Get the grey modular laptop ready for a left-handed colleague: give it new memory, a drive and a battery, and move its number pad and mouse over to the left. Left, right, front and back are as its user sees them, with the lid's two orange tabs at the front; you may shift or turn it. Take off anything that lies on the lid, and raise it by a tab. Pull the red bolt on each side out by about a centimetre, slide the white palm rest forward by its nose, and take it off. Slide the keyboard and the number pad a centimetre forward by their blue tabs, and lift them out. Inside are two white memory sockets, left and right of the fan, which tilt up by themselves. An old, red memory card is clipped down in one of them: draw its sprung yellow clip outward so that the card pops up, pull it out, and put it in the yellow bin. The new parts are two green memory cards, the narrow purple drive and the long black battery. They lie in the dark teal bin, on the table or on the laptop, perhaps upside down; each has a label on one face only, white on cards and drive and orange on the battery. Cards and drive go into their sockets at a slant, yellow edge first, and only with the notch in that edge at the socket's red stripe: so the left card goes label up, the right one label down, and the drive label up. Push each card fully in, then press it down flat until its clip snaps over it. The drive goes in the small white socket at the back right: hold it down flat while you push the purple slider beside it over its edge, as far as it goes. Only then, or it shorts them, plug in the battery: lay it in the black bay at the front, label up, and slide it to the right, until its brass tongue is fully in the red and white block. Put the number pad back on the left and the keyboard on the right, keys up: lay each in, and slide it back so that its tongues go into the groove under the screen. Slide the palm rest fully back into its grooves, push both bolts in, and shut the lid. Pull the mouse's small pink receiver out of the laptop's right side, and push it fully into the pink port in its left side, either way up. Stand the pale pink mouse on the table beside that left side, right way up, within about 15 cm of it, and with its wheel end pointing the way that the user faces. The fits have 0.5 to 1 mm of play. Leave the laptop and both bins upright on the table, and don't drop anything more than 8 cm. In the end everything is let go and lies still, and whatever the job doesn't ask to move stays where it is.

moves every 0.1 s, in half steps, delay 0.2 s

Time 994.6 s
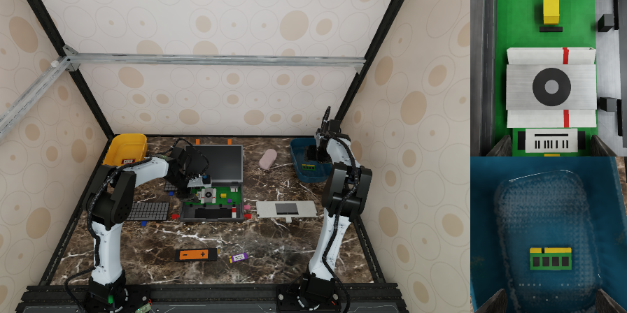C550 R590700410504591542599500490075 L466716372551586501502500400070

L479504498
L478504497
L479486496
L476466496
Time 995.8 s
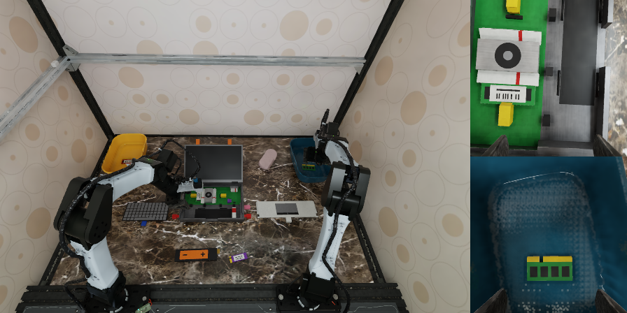C550 R590706412504590543599500490075 L456705357546589503511498401067

R502546504 L396500389497462534500
R501538503 L408500406499472528500
R499534497 L436500448500482519500
R498534489 L457504471497488515500
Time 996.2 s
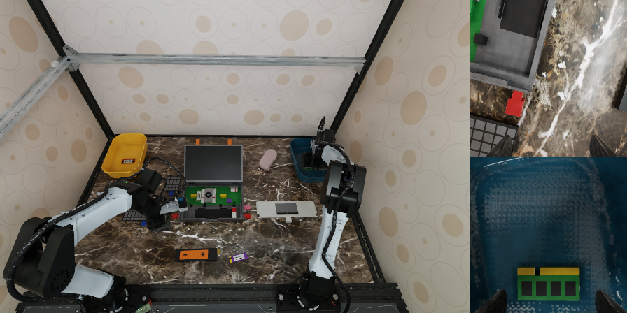C550 R591715414504590544600500490075 L440704334531595509532499405062

R497528486 L473504490497494512500
R497526486 L478504493498496511500
R497524486 L478504493498496511500
R497524486 L480504494498496511500
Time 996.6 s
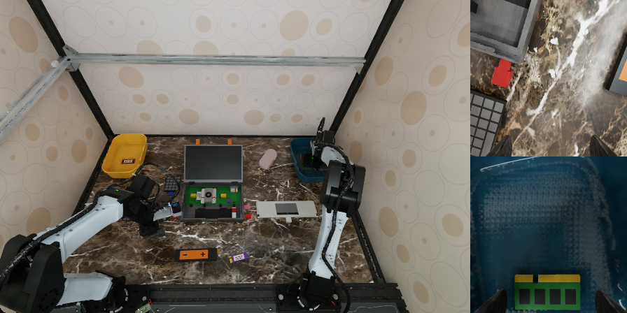C550 R591716415505590544600500490075 L437704332529595510535499406062

R499522487 L483502493499496509500
R500514493 L489502495500498507500
R501508496 L492500497
hold
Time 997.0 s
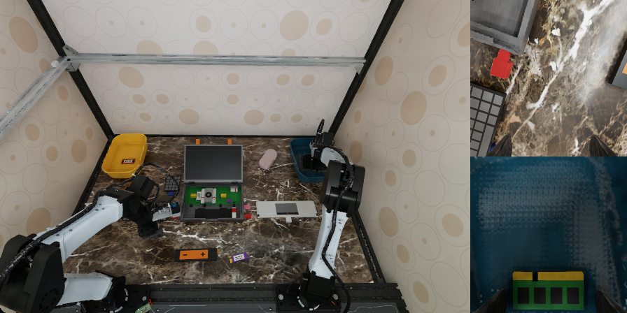C550 R591719413504590543600500491075 L435704331525596509536499407062

hold
hold
hold
hold
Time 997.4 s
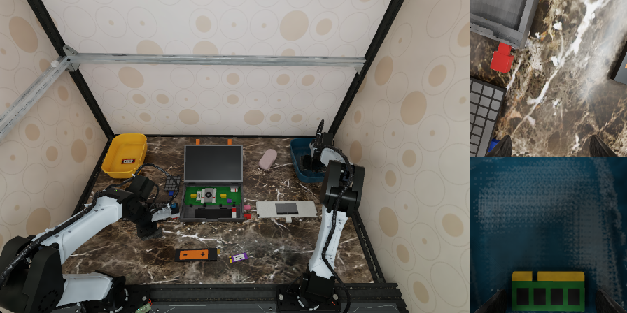C550 R591719413504590543600500491075 L434704331523597509536500407062

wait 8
R499500497500500500478
R499500497500500500478
R499500494497500501487
R499500494497500501494
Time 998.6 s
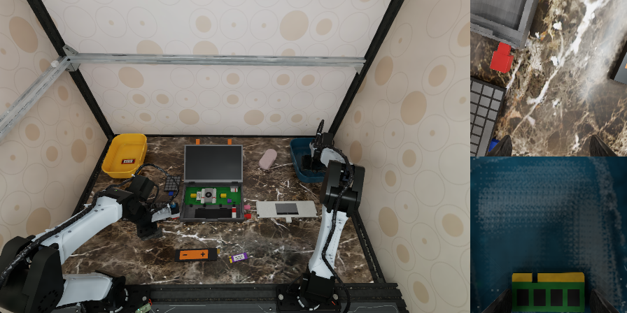C550 R591719413504590543600500491062 L434704331523597509536500407062

R499500494497500501494
R499500494497500501495
R499500494497500501505
R499500494
R499500494
R499500494
R499500494
R499500494
R499500494
R499500494
hold
R499478497
R499456497
R499416494
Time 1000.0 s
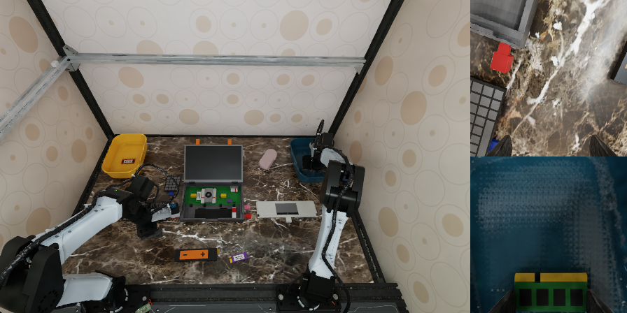C550 R591719413504590543600500491059 L434704331523597510536500407062

R501380498
R481342500508488496500
R464308507514476493500
R421322496514456490500
